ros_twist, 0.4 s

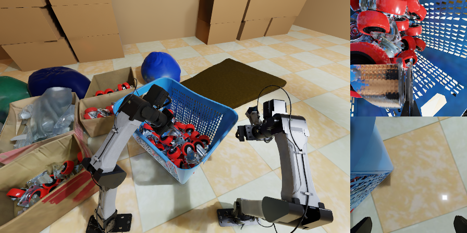R 279 -351 297, 46 2 -89, 1 -100 -2, 92. L 307 4 338, 26 -51 -82, 48 -67 56, 3. Camera -90 13 833, 68 -4 -73, -4 -100 1

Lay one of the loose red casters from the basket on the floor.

right_twist: {linear: {x: 0.000, y: 0.000, z: 0.000}, angular: {x: 0.00, y: 0.00, z: 0.00}}
right_gripper: {position: 0.092}
left_twist: {linear: {x: -0.001, y: 0.001, z: 0.000}, angular: {x: 0.00, y: 0.00, z: 0.01}}
left_gripper: {position: 0.000}
